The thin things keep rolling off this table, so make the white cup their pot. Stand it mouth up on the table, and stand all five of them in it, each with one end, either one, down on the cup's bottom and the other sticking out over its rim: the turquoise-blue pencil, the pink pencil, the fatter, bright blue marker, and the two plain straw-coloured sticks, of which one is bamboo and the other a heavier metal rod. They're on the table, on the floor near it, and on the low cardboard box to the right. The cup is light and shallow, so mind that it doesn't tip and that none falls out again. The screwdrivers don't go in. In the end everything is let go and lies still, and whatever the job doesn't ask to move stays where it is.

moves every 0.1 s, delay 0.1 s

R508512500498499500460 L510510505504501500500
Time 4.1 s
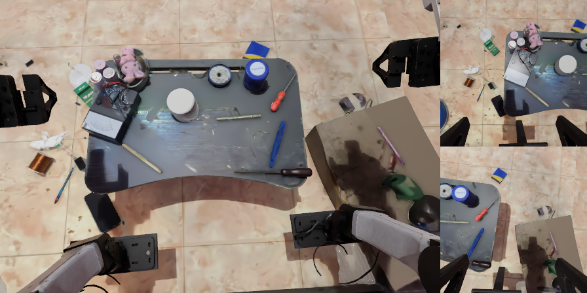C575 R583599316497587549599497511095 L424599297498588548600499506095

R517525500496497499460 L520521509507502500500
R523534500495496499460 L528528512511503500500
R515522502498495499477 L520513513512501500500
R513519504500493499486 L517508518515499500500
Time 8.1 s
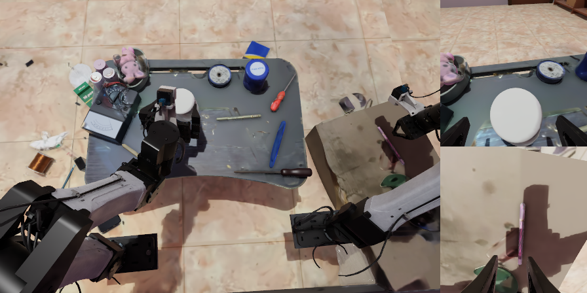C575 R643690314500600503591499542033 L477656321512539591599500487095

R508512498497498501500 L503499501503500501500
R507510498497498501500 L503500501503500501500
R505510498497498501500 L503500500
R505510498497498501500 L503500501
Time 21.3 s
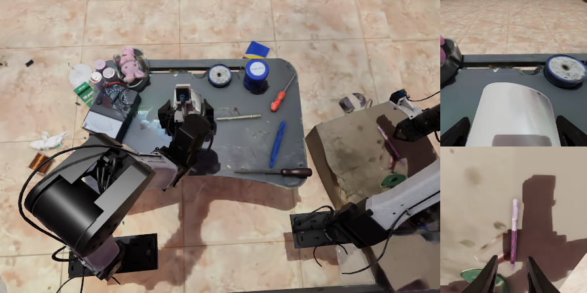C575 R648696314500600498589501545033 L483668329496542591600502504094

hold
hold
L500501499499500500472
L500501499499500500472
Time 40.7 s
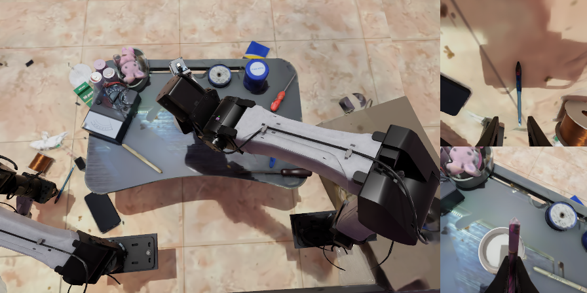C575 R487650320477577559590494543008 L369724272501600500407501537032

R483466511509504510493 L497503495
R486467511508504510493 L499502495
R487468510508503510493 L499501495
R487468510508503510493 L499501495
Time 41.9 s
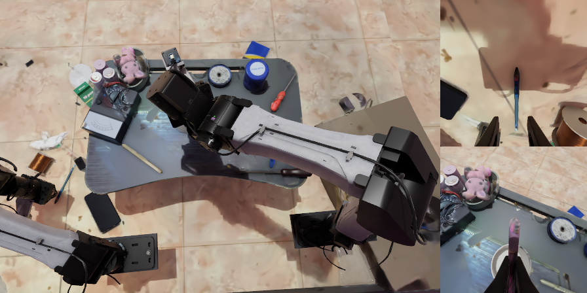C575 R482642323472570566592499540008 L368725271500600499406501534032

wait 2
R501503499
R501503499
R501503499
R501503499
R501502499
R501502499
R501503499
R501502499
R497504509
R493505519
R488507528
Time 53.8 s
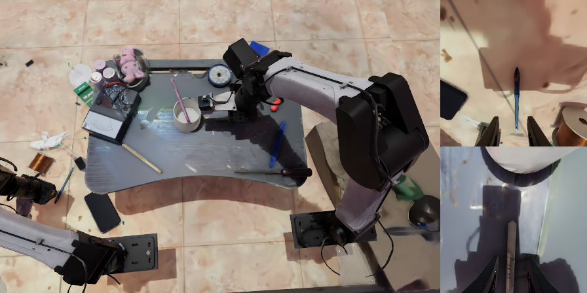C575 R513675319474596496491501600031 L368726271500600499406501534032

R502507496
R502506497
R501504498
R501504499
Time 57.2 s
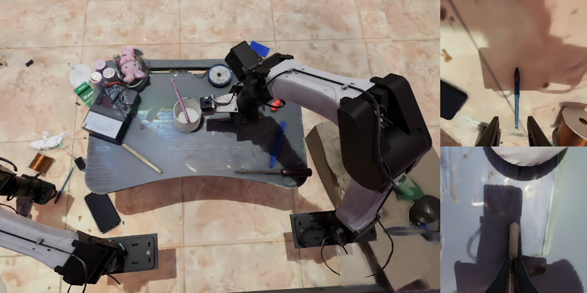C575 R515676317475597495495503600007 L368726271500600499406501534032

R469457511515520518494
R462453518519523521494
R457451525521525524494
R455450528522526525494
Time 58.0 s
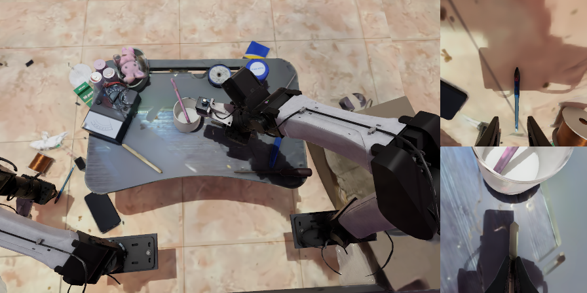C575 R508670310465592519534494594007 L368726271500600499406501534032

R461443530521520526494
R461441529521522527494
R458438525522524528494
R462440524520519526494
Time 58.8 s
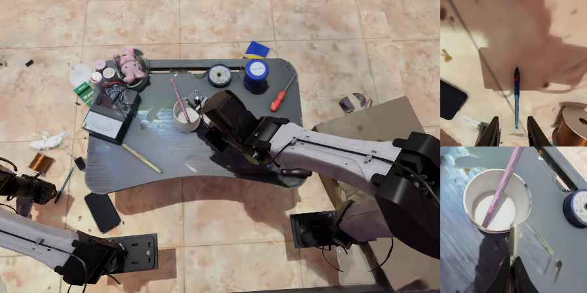C575 R498663312462579548565486575007 L368726271500600499406501534032

R466435521520522529494
R463433519521525531494
R462433517521526532494
R463433519521527533494
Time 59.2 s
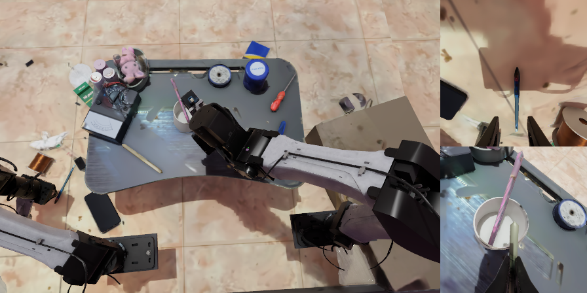C575 R493658313464570562578485561007 L368726271500600499406501534032

R468437521518522530494
R473439520515515527494
R478443519512510524494
R479447516511507522494
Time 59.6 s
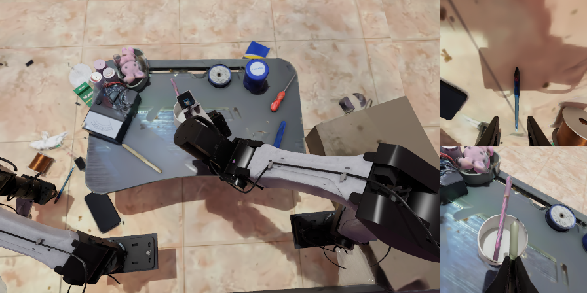C575 R490655314470561574587486547007 L368726271500600499406501534032

R477448514510505521494
R477449513510504520494
R478454511509502519494
R484464507507501515494
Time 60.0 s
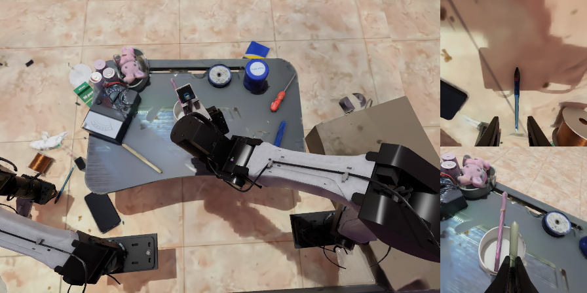C575 R488650316469556577590491542007 L368726271500600499406501534032

R489474504505500511494
R492480503504500508494
R494486502503499505494
R496493501502499503494
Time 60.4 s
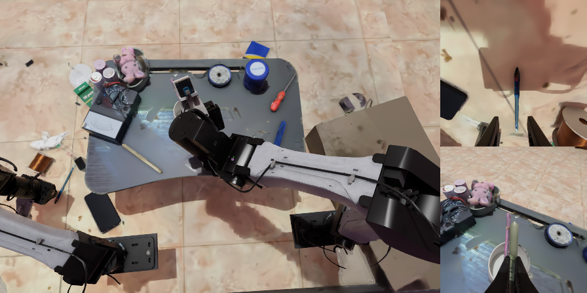C575 R485643318465549580591498541007 L368726271500600499406501534032

R499498500
hold
R501503499
R501504499
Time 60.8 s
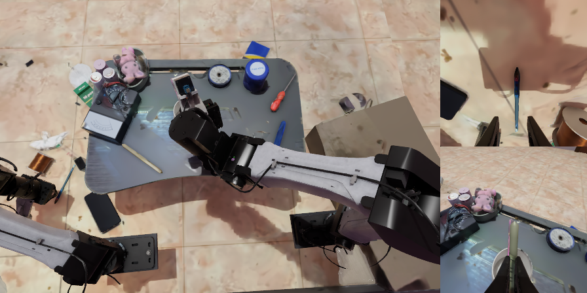C575 R484641318464546581591500541007 L368726271500600499406501534032

R501504499
R501504499
R501503499
R501504499
R501504499
R501504499
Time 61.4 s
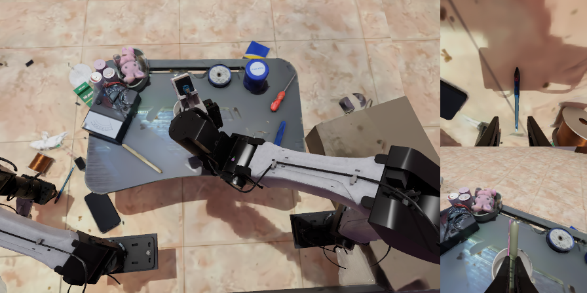C575 R484641318464546581591499541007 L368726271500600499406501534032

R498505514
R495506528
R494506528
R491506537
R488506539
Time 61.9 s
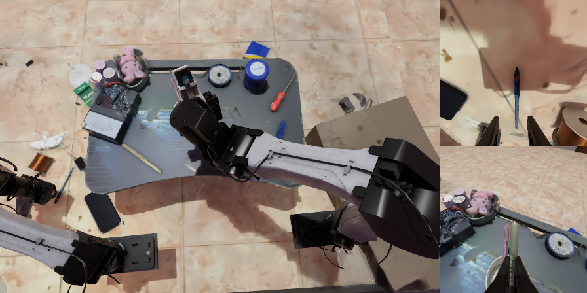C575 R484642324464547581591499541007 L368726271500600499406501534032

R488505533
R493519519
R496530505
R497537499
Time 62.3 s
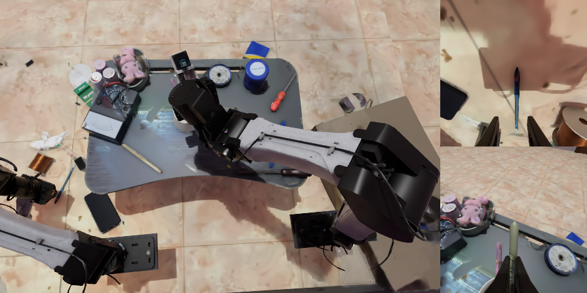C575 R482643332464546581591500541007 L368726271500600499406501534032

R499534498
R498529497
R495522496
R495522495
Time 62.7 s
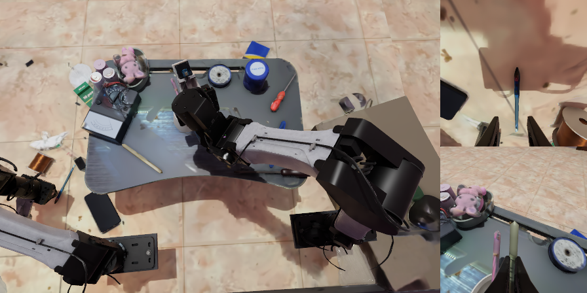C575 R482651332464547581591499541007 L368726271500600499406501534032

R497524495
R500521497
R500519497
R499517496
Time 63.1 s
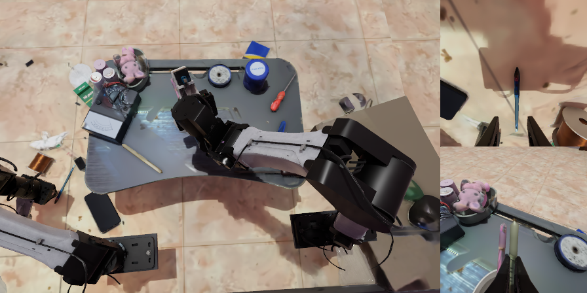C575 R481654330462546580590499543007 L368726271500600499406501534032

R498519495
R499520494498502498494
R501520495498503498494
R502518497498503499494
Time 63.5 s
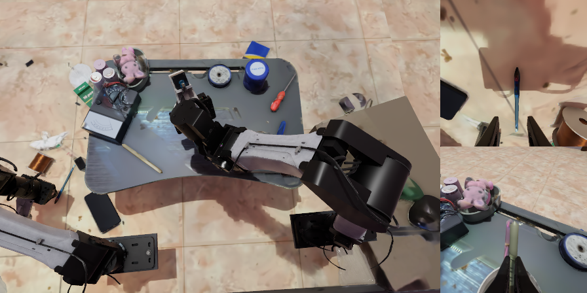C575 R480655328461546580590499544007 L368726271500600499406501534032

R504517499499503499494
R504516500499503498494
R504515500498503498494
R503514500498502498494
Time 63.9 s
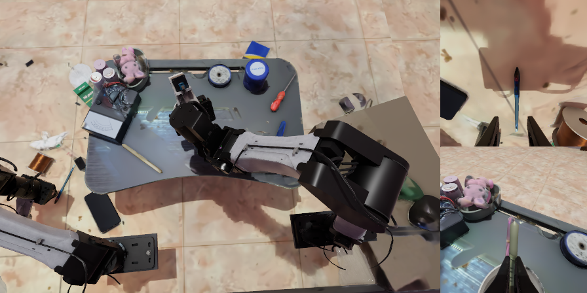C575 R480656328462546580590500543007 L368726271500600499406501534032

R503514500498502498494
R502512500
R502508500
R501503500
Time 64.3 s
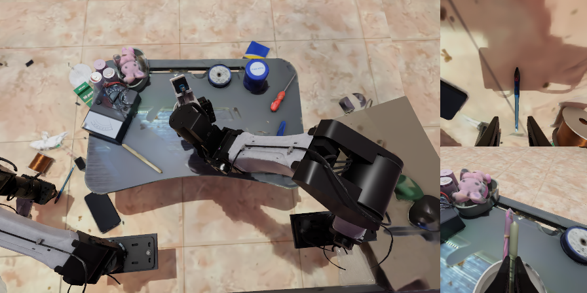C575 R480659328464547580591499542007 L368726271500600499406501534032

hold
hold
R500500500500500500516
R500500500500500500516
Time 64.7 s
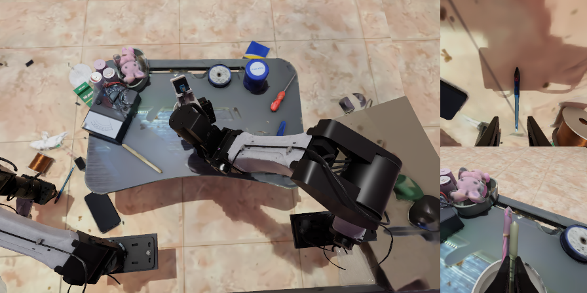C575 R480659328464548580591499541008 L368726271500600499406501534032

R500500500500500500513
hold
hold
hold
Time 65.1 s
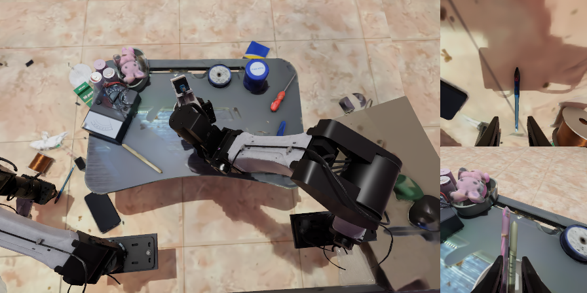C575 R480659328464547580591499541022 L368726271500600499406501534032

R506492492499500500500 L498514501
R511485485497501500500 L497526503
R512484485 L496526503
R517479486496504501500 L497525503
R521482489494505501500 L494519504
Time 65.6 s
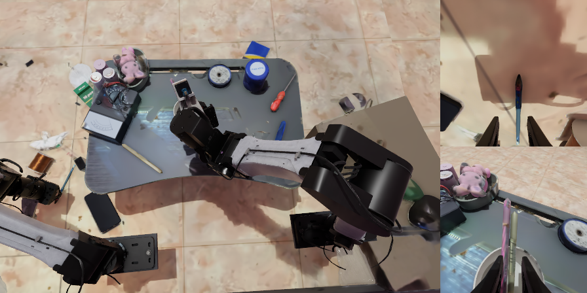C575 R482658324465550579591499541022 L368732270502600498406503534032

R524489489492506499500 L492518505502500503500
R523494490492506499500 L495516503502500502500
R522497492492506499500 L497512502
R521499494492505499500 L497509503
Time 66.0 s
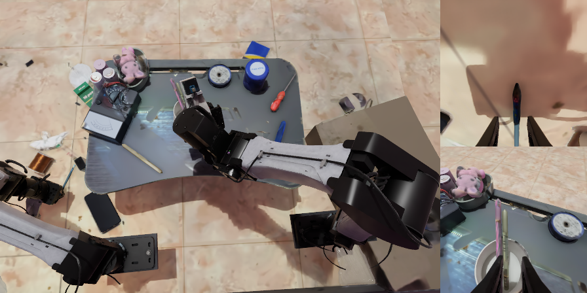C575 R487655321468554578593503537022 L367737271502600498406502534032

R519498495493505499500 L496508503
R518497496494504499500 L497507502
R516497497494504500500 L498508502
R516496497494503500500 L498508501
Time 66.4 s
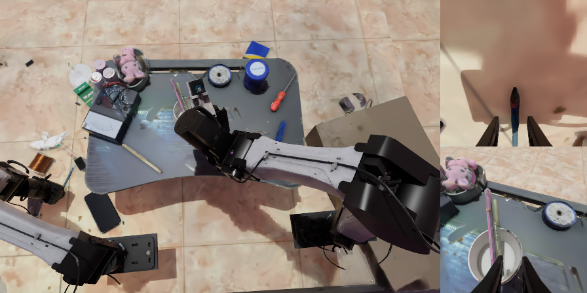C575 R491656319472560575594503533022 L367739271501600499406501534032

R514495498495503501500 L498507502
R511494499496502501500 L498505502
R508494500497501501500 L499503501
R507494501 L498503501
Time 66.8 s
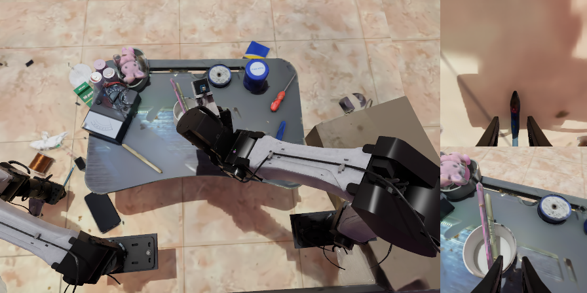C575 R493656319474563574595504530022 L367741271501600499406501534032

R506493501 L499503501
R505492502 L499502501
R504493501
R502496500
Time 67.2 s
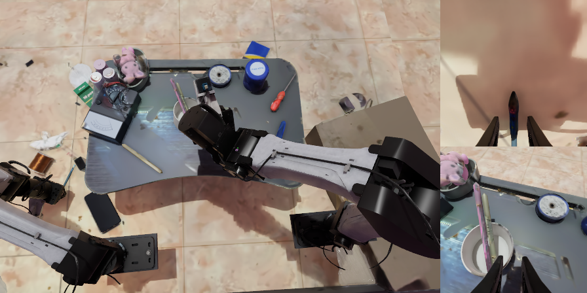C575 R494655319474563573595505530022 L367741271501600499406501534032

hold
R501502500
hold
hold
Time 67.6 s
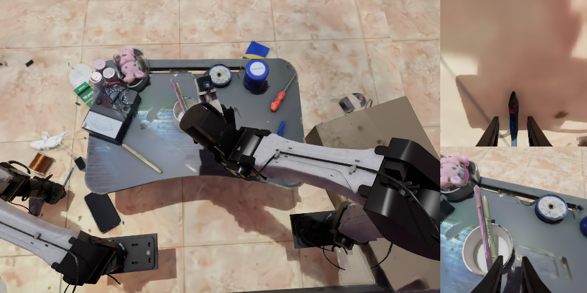C575 R494654319474564573595505530022 L367741271501600499406501534032

hold
hold
L500501500500500501468
L500501501500500501468
L503501498499500499489
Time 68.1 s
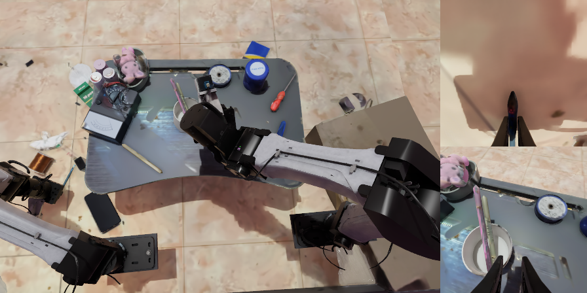C575 R494654319474564573595505530022 L366741272499600500406499534008

L505498497
L505498497
L505498496
L505498496
L505498496
L505498496
L505498496
L505498496
L505498497
L505498497
L505498496
L504498497
L502498497
L502498498
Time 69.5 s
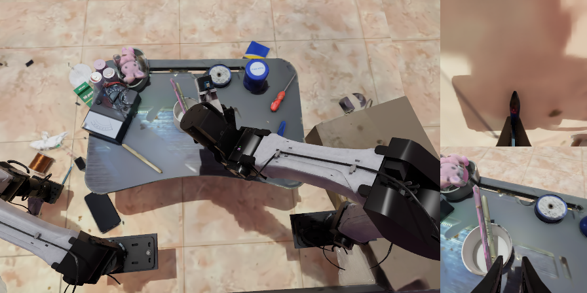C575 R494655319474564573595505530022 L366741272499600500406499534005

L501498499
hold
L498498500
L496498501
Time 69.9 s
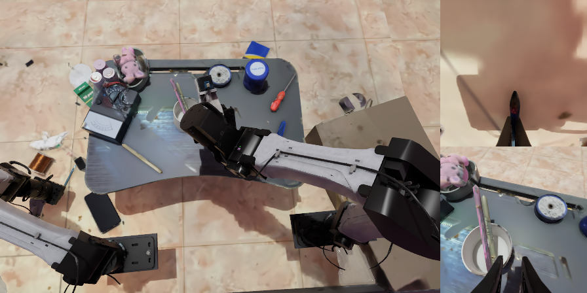C575 R494655319474564573595505530022 L368741271502600499406502534005

L494498503
L493499504502500503496
L493499503502500503496
R513502497494504500510 L493484504502502504496
R526504493488508499510 L493470504502504505496
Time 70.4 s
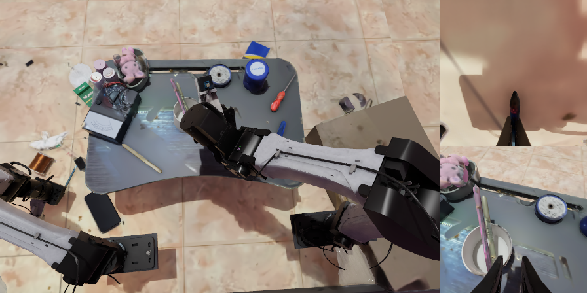C575 R495655319474564572595505530024 L369741270503600498406503534005

R534505491484510499505 L491456505502507506496
R535503488482510500500 L487450507502510508496
R528502487484508500500 L489458506501511507496
R524503486485507499500 L495461503500513506496
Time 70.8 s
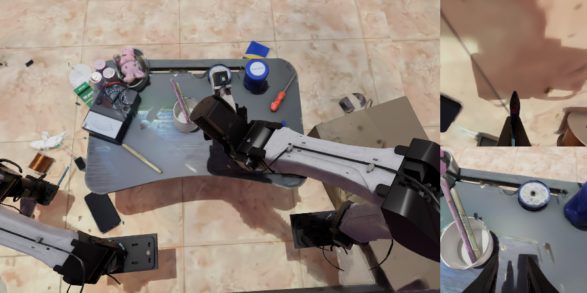C575 R504656319481572566598508519031 L367728271497600500408497538005

R522502486485507499500 L499461502499515506496
R522500488486507500500 L500457502499517507496
R522496490486507501500 L496453504500518508496
R520494491487507502500 L494452505500519509496
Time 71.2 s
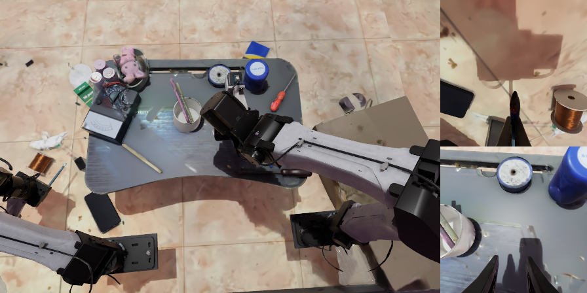C575 R512659316488581557599507510031 L367715270492600500414493550005

R519493490487506502500 L496453504500519508496
R517494490488506501500 L497453503499519508496
R517494489488506501500 L498454503499519508496
R517494490488506501500 L498454503499519508496
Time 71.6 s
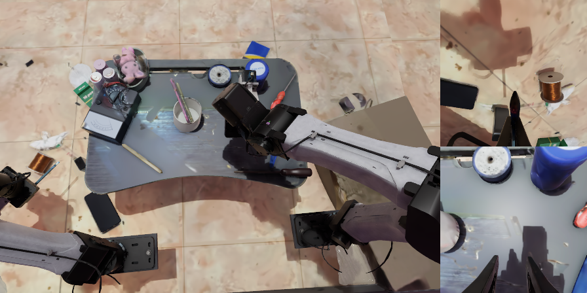C575 R519660315492587548600508502031 L366700271484599503424486563005

R517494490488506501500 L500454504499520508496
R517493490489506501500 L501454504499520508496
R515493490489505501500 L502457505499519508496
R515493489489505501500 L508458507499520508496
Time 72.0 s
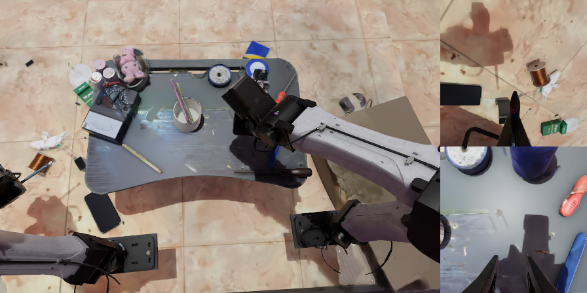C575 R525661313495592539600508494031 L366685271477597506437480575005

R515493490489505501500 L515460510499520508496
R514492490490504501500 L516466510499519508496
R513492490491504501500 L521470513499518508496
R512492490491504501500 L524473515499518509496
